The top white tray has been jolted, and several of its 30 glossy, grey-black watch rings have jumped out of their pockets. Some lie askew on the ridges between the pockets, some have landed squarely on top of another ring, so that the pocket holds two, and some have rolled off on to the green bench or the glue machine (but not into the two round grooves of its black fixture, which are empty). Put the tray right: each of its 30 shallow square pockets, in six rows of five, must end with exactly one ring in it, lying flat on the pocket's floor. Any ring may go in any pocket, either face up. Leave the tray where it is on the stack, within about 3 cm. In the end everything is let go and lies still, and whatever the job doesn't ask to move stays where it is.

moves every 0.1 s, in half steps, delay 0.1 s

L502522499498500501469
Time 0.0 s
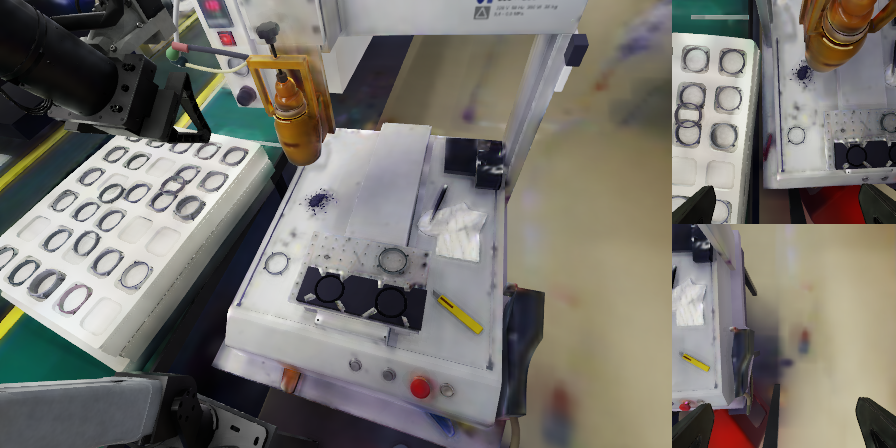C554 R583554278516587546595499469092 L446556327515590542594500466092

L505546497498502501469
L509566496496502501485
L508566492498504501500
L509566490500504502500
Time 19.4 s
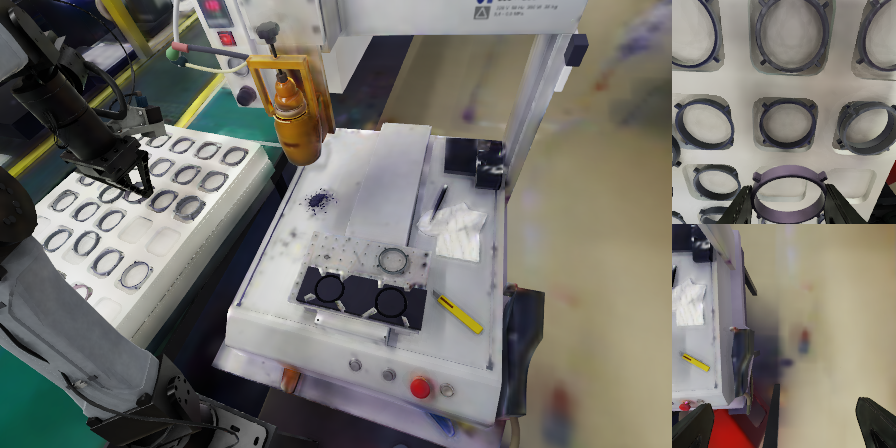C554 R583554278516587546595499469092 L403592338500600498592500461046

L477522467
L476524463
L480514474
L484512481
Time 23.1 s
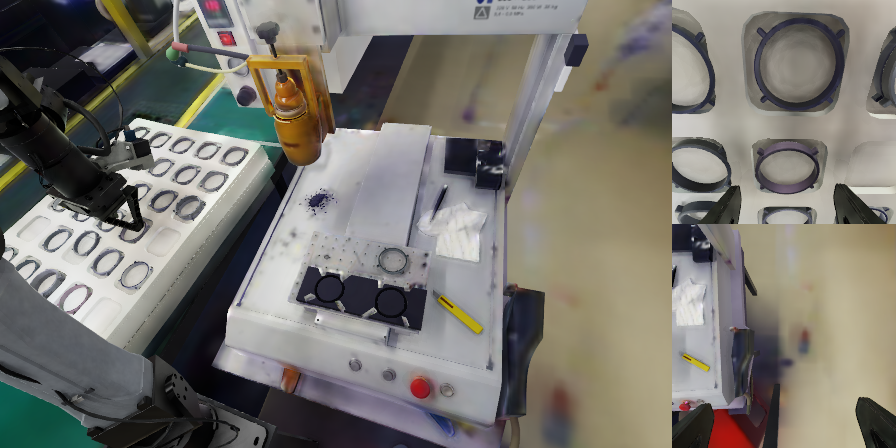C554 R583554278516587546595499469092 L398596330500600497591499459060

L565468537502502500500
L574472542
L547480533
L543490527502494500500
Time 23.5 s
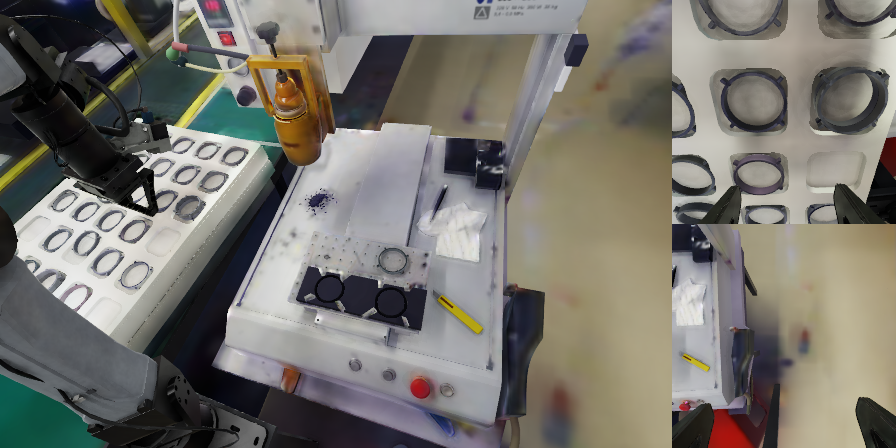C554 R583554278516587546595499469092 L408593334499600498589500455060

L544498524500494500500
L547498525
L536500522
L524506519500494500500
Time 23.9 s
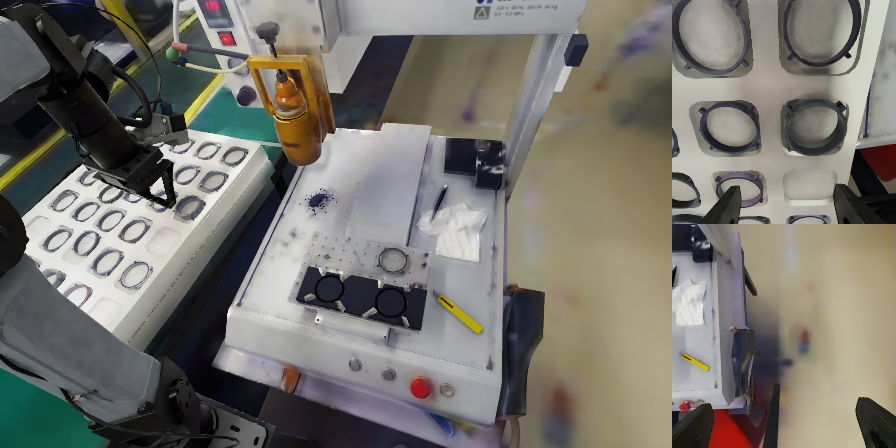C554 R583554278516587546595499469092 L416592336499600498589500454060

L521512516
L521516514
L520520509
L520524503
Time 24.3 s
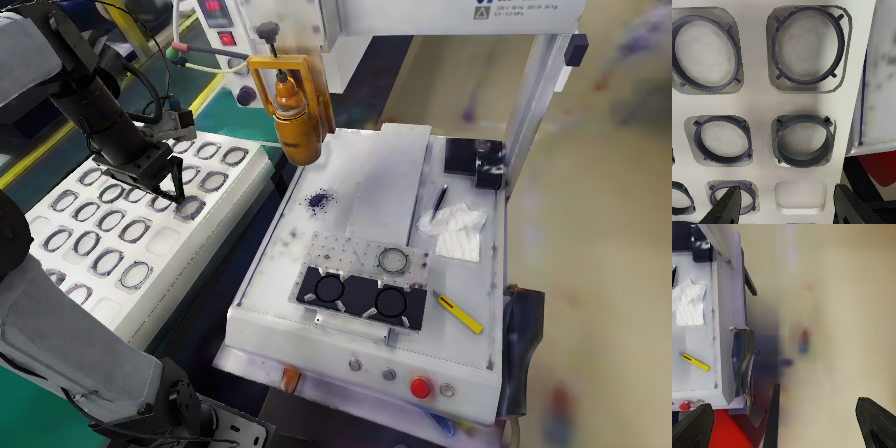C554 R583554278516587546595499469092 L418593338499600500589501455060

L518524503
L520522503
L516520502
L512516501
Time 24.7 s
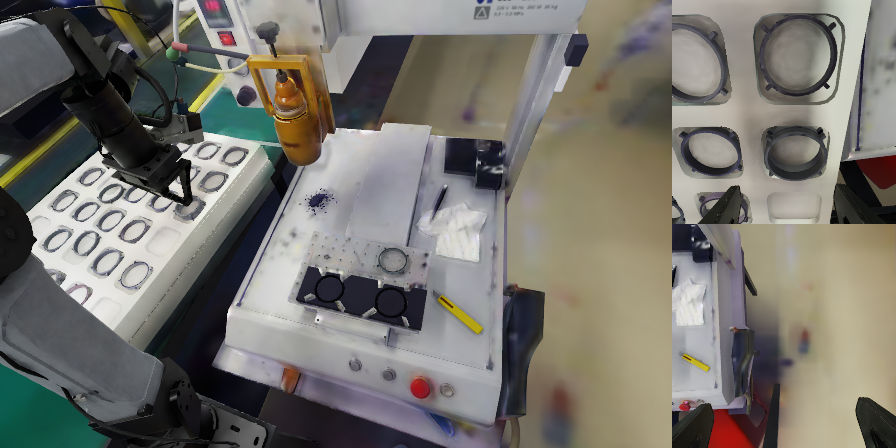C554 R583554278516587546595499469092 L420595338499600500589501455060

L508512502
L507510504
L508510502
L508510502
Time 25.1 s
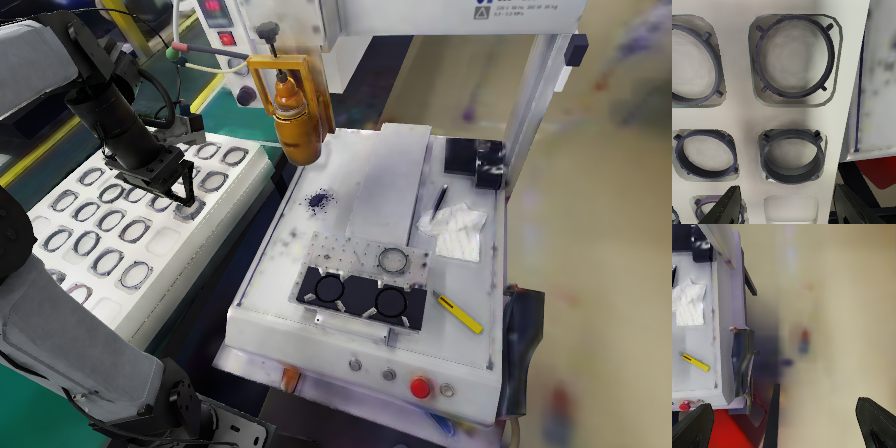C554 R583554278516587546595499469092 L420595338499600499590501456060

L505510503
L503510503
L501510502
L501508502
